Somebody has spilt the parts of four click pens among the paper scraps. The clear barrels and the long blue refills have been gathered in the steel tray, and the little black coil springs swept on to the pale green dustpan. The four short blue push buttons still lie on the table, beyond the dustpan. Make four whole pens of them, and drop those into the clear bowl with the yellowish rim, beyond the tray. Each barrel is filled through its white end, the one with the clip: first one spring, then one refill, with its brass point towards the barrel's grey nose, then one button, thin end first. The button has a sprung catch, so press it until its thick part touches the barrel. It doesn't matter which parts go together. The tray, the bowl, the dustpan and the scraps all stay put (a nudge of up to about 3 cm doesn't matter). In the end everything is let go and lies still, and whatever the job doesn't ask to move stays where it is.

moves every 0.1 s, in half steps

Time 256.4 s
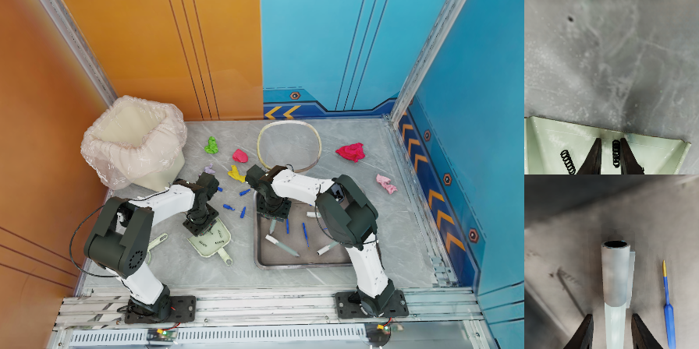C557 R505724352502600499596498473033 L447725341499600497563503578017

L499506506
L499506506
R501498502500500500466 L499502506503502501483
R501498502500500500466 L499498506502502499483
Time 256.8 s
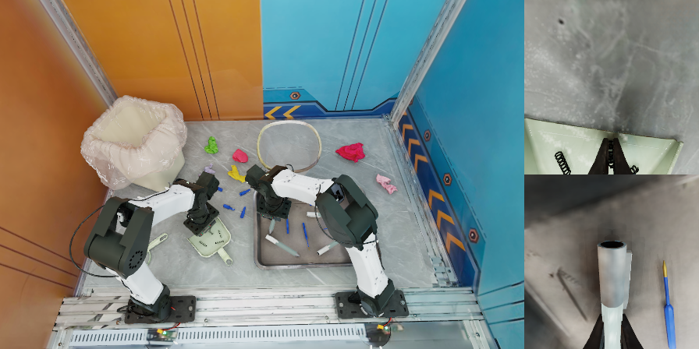C557 R505724352502600499596498473014 L448725342500600499563501577005

R501498502500500500486 L498498501500500500495
R501498502500500500487
R500498500500500500487
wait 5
R495470503
R495440506502500503490
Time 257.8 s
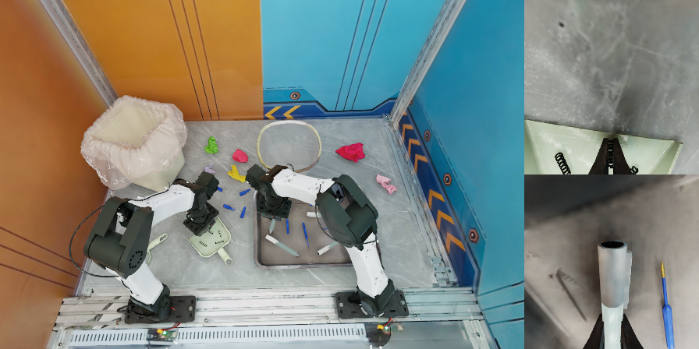C557 R506723352502600499596498473014 L447725343500600499563500577005

R476422521515496514490
R461414534526490523490
R450408544536486531490
R438402555543484538490
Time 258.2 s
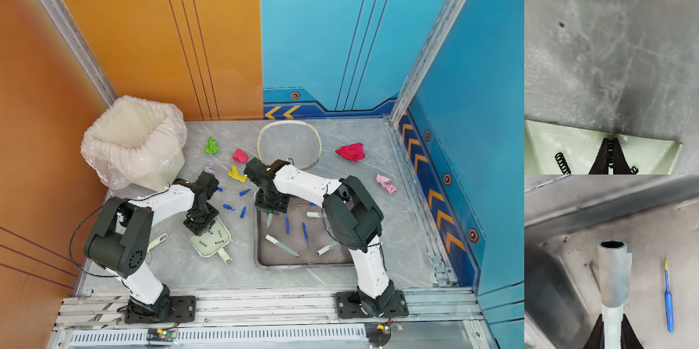C557 R502715356495600506597507477014 L447725343500600499563501578005

R433402558548484542490
R433406558551484543490
R434408553552484540490
R433404554554484540490
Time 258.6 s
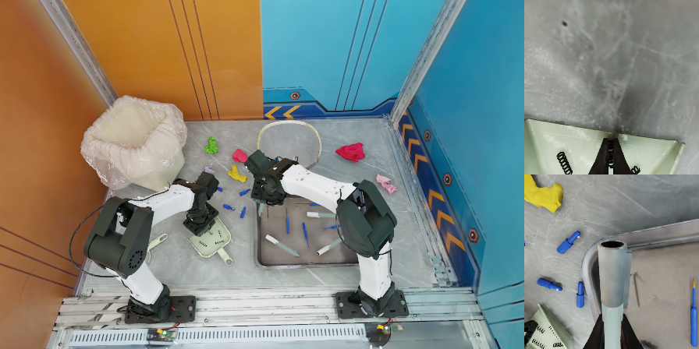C557 R495707363477595523596526487014 L447725342500600498563501577005

R431394555557482541490
R431386552560482541490
R435380550563484542490
R438374548566484542490
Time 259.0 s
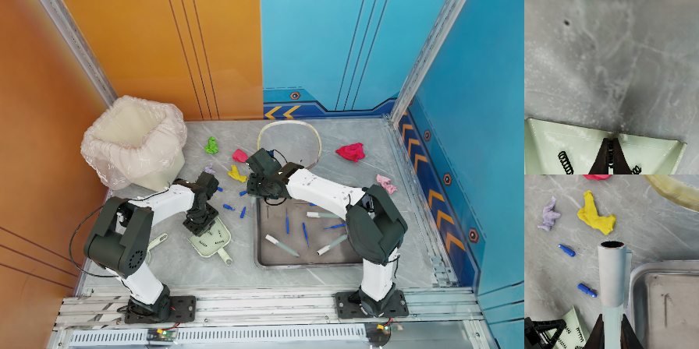C557 R488699368462584538591541501014 L447725342500600498563502577005

R442372542566486542490 L501500504
R443368541568486543490
R447366536571488543490 L507472510506504498496
R453364530573488542490 L511446516511508498496
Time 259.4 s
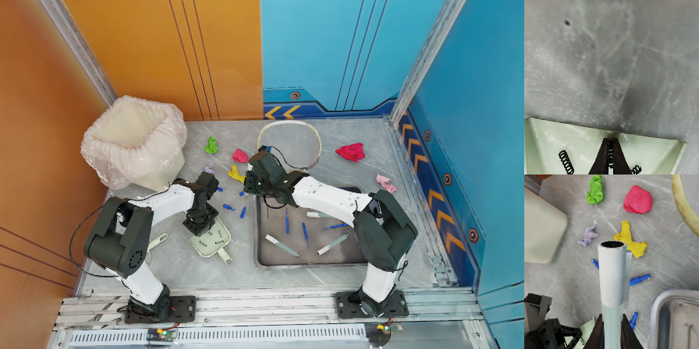C557 R483692371448568552584550518014 L447724342500600498564502577005

R460366523574490544490 L525432533522520492496
R464364518576490543490 L539426546532530490496
R476374507578490543490 L546434549536536489496
R483378500580492542490 L554442550538542488496
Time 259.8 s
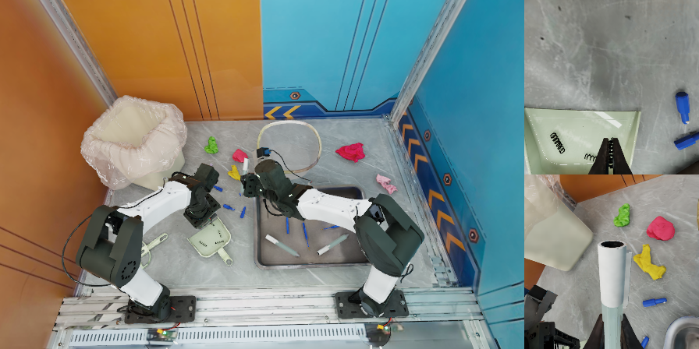C557 R480689371437547562577551539014 L452715348505599510574490567005

R499400481580492539490 L557440555543542488496
R511412470582494538490 L562434562547544487496
R524422461577496534490 L562432559547540487496
R530424460570498532490 L559434557544536487496
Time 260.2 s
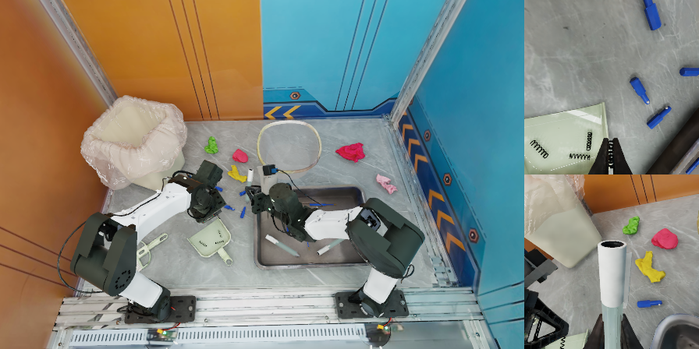C557 R485694365432531567573544553014 L457709352511597522583479552005

R534426462566498530490 L555438552541532489496
R524426471554500529490 L545446544535524491496
R528442471546500524490 L547442543536524489496
R534454465541502520490 L548438542538524488496
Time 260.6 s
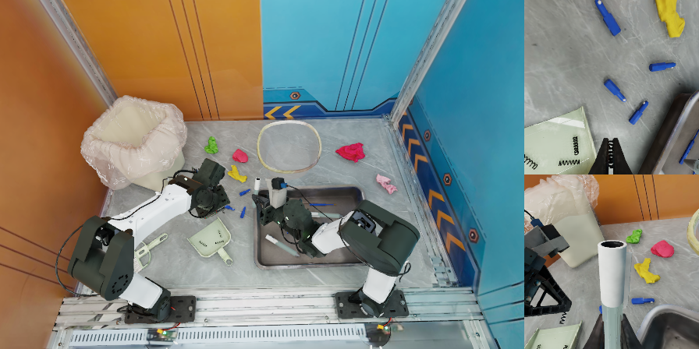C557 R490695359430518569570536562014 L462706356515594530588473539005

R546470454539502514490 L552430544541528489496
R534464465532502515490 L546438539536522489496
R518444483530502518490 L553428541541528489496
R502424499526502523490 L561416546548532489496
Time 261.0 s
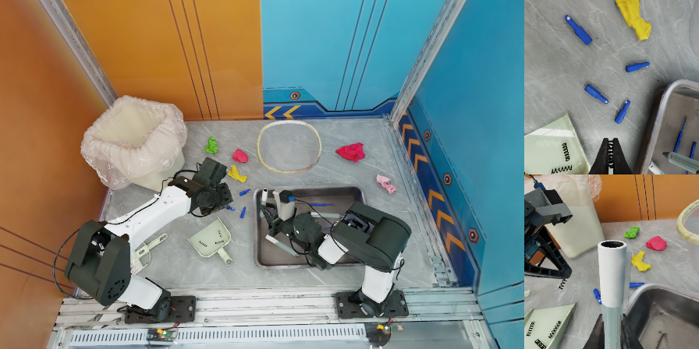C557 R495699354430515569570530565014 L466702358520591537591469526005

R498430501522502521490 L572402548555540489496
R500442500518502519490 L579394548560542488496
R500448500515504519490 L579388545563542489496
R502450499514502517490 L578386543563542489496
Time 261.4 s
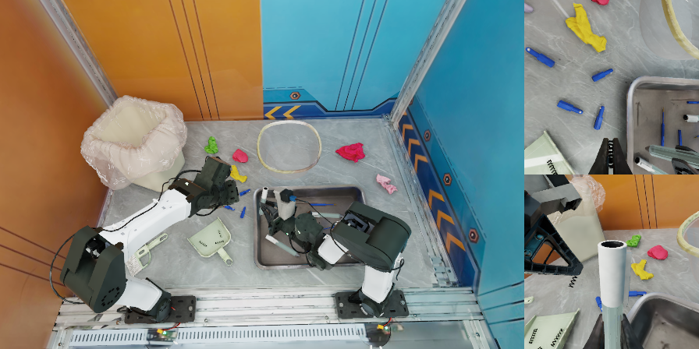C557 R495696354429510570569529566014 L474694361530583548594465502005

R502456499513502515490 L578382539565542489496
R502464499511502512490 L577380534565542489496
R500472500507502510490 L578378529565542489496
R500482500505500507490 L579378523566542491496
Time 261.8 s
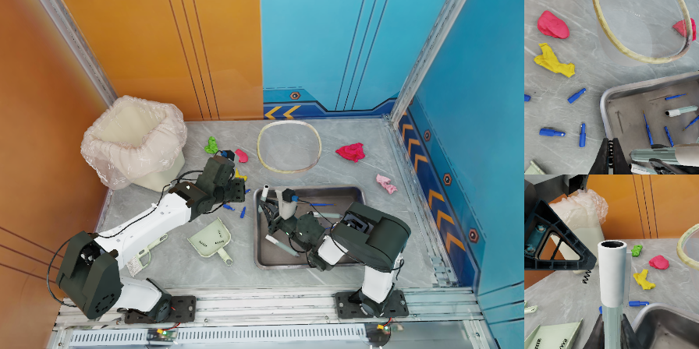C557 R495692354430504571569530566014 L482685363540572556592468477005

R500490500 L579378519568540490496
R500494500 L578376514568540490496
L576378508569538491496
L573382503569538491496
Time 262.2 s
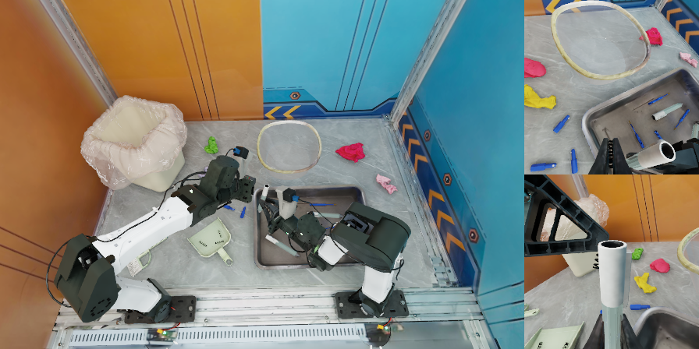C557 R495691354430502571568530567014 L491676363550560562585477453005

L556400503556528490496
L550406499554526490496
L547412494551524489496
L546414490551524489496
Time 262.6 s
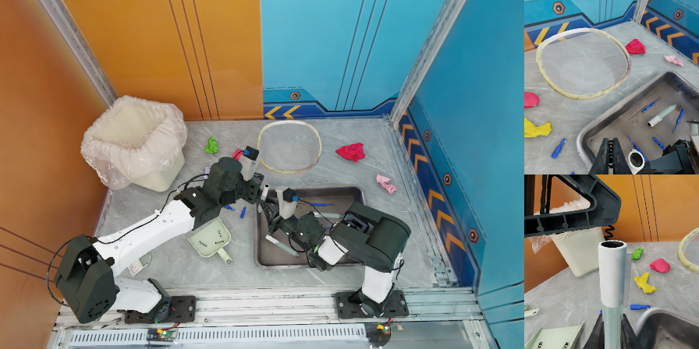C557 R495691354430502571568530567014 L497671363557551564579488440005

L543422488548522489496
L537430487547520487496
L533434487541518486496
L525440490536512485496
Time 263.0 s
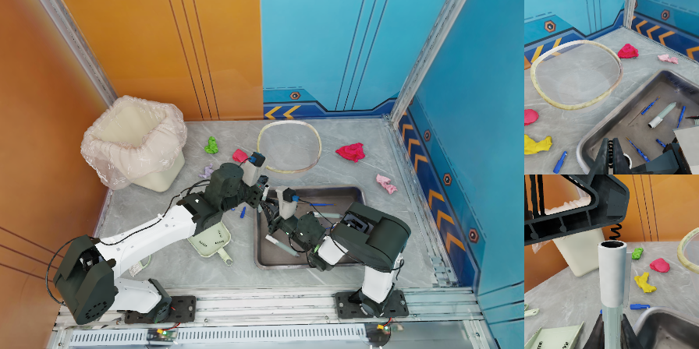C557 R495691354430502571568530567014 L500671361560546565574498433005

L520442494529510482496
L519446492525508480496
L516450491522508480496
L516446491521508481496
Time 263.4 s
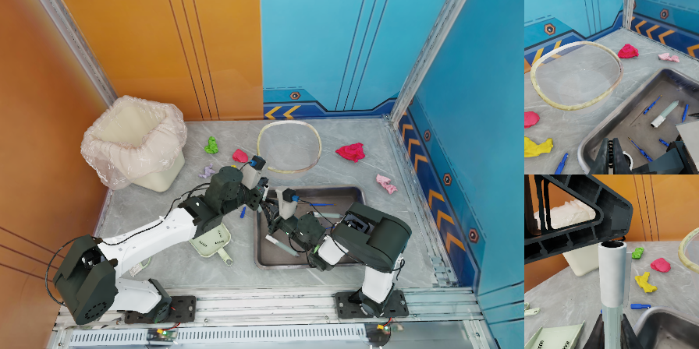C557 R495691354429502571568530567014 L500673361560545566574500433005

L519440492521508481496
L519438492521506481496
L519438492521506481496
L519438492521506481496
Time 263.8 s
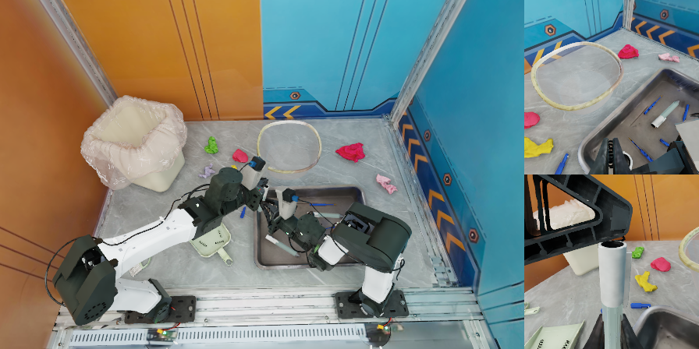C557 R495691354429503571568530567014 L500673361560544567574501433005

L519438492519508482496
L518438495518508480496
L518442495518508480496
L519450496515506483496
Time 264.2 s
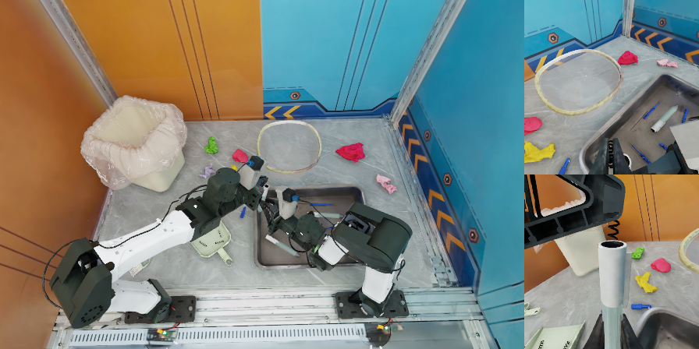C557 R495691354429502570568530567014 L499670360562539568574501432005

L519462496513506486496
R500504500 L519470496509506489496
R500506500 L517476496506506491496
R500508500 L504488502
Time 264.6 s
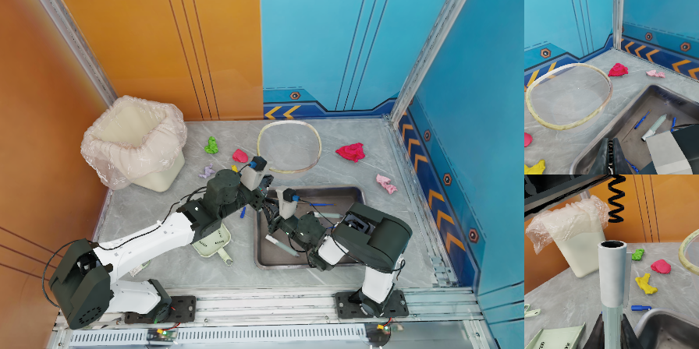C557 R495690354429501571568530567014 L504665358568532566570500428005

R500506500 L489500512
R500504500 L486506512497494502496
R500504500 L486506512498494504496
R501504502 L488508511498494504496
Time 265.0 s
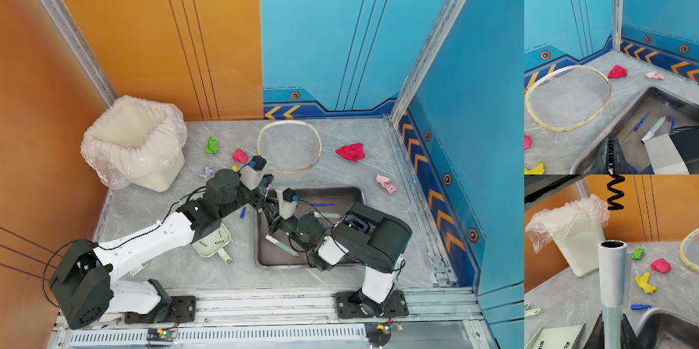C557 R495691354429502571568530567014 L504665359568532566570500428005

L490506507498494504496
L493506505
L495506503
L497504502
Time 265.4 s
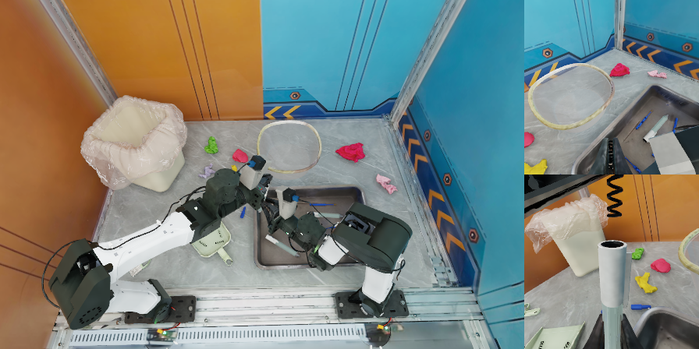C557 R495691354429502571568530567014 L503666359567533567571500429005

hold
hold
L501496502
L501496502
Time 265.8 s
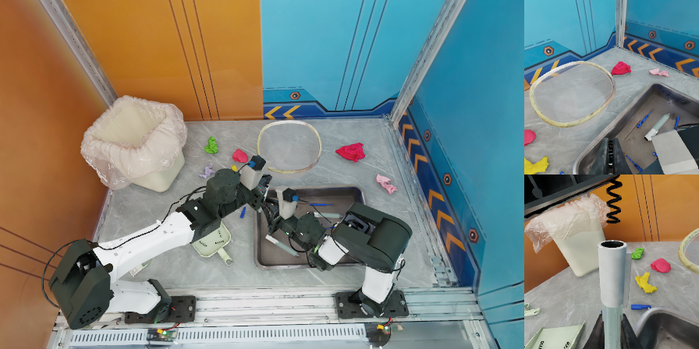C557 R495691354429502571568530567014 L502666359566534567571501430005

L501496502
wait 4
L500504500
L497510499
L496514498
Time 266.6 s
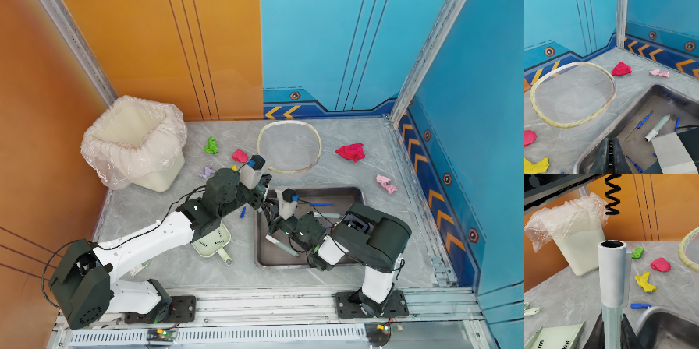C557 R495691354429502571568530567014 L502666359566533567571501430005

L493520497
L495520496
L497522495
L498516494
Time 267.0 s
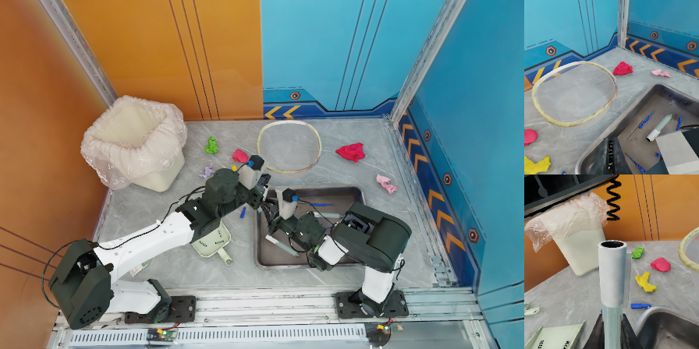C557 R495691354429502571568530567014 L502666360565533568572501430005

L498514494
L498516494
L498516494
L499514496
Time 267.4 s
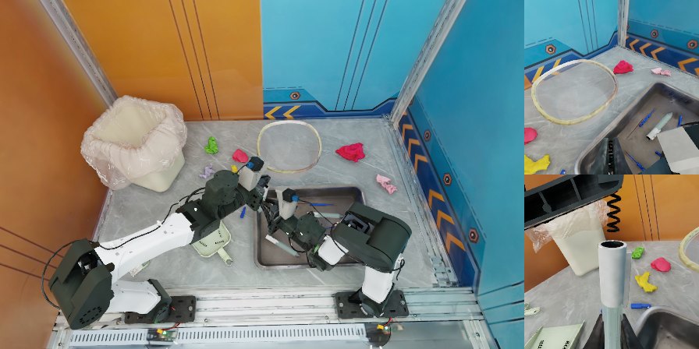C557 R495691354429502571568530567014 L501668359565534568572501430005

L501504497
hold
hold
hold
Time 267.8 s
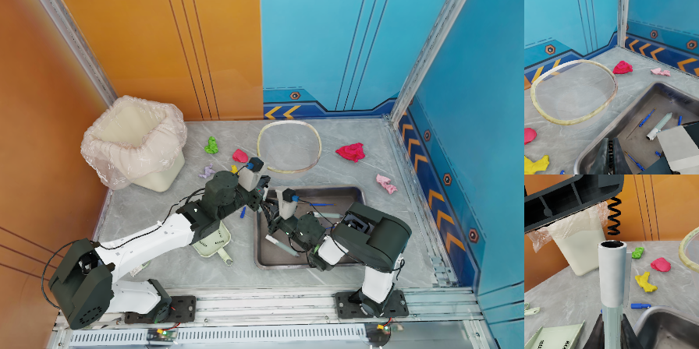C557 R495691354429502571568530567014 L501668359566533568572501430005

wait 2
L499504498
L498508497
L498506497
hold
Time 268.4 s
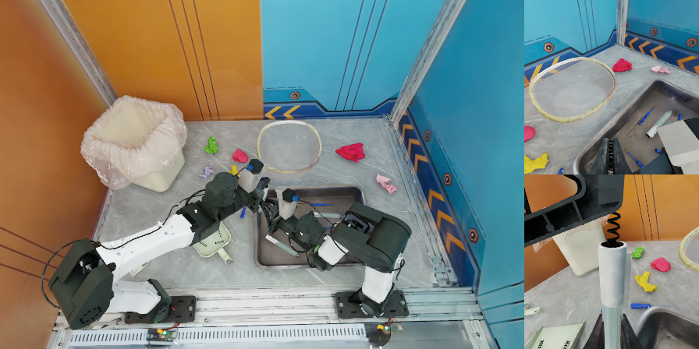C557 R495691354429503571568530567014 L501669359566534567571500430005

L500496500
L500496500
L500496500
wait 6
L499502498
L499506498
L498508497
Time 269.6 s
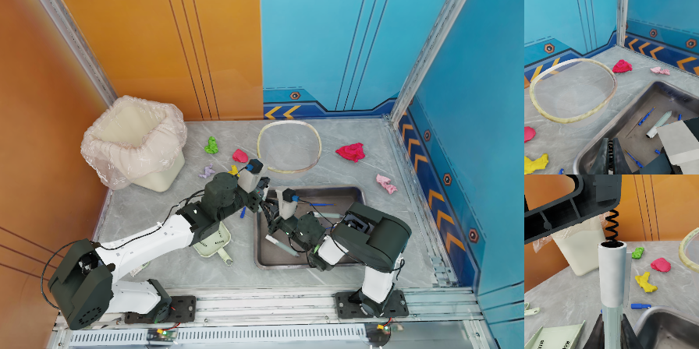C557 R495691354429502571568530567014 L501669359566533568571500430005

L496510498
L496514498
L495518496
L495522496
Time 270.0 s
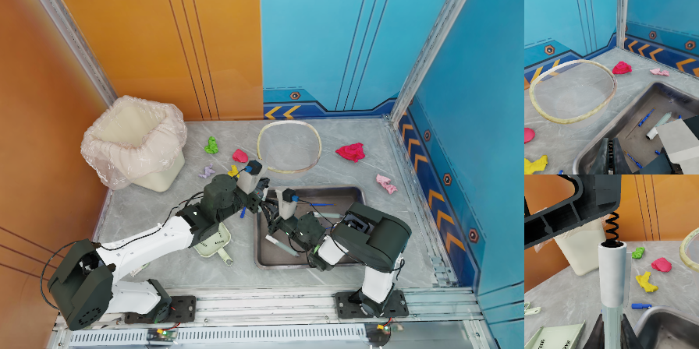C557 R495691354429502570567530567014 L501669358567531568571500430005

L494526495
L495522496
L496520498
L498510501
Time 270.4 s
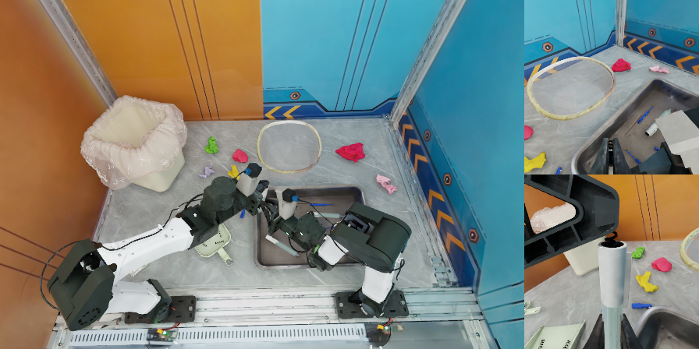C557 R495691354429502570567530567014 L500672358567532567571500429005

L498510501
L498508501
L498508501
L498510501
L498508501
L498508501
L498508501
L498508501
L498508501
L498508501
L498508501
L498508501
L498506501
L498506501
L498506501
L498506501
L498504501
L498504501
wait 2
L498502501500500500524
L498502501500500500524
